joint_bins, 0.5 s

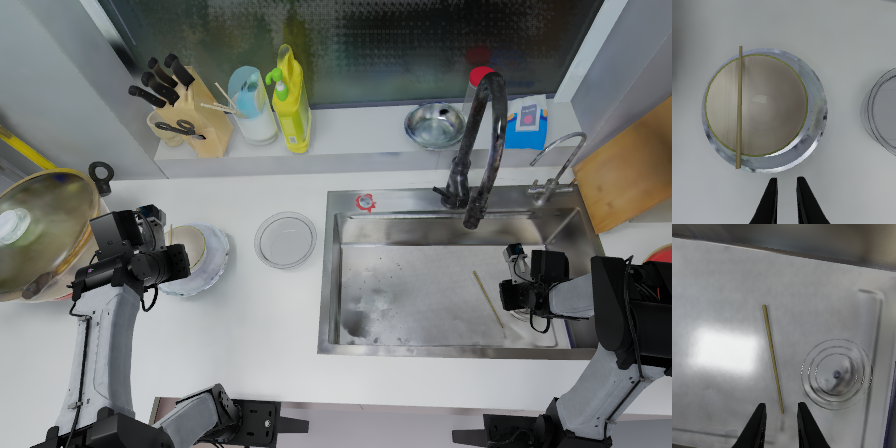R joints -6 114 34 14 -7 -14, 331 -325 130, 42 7 -90, 17 -99 0, 24. L joints 23 71 59 -48 5 7, 287 419 387, 49 12 -86, 25 -97 0, 16. Camera -1 0 1068, 48 12 -87, 6 -99 -10

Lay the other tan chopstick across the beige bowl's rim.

128 176 139 164 123 120 64 128 128 128 128 128 127 45
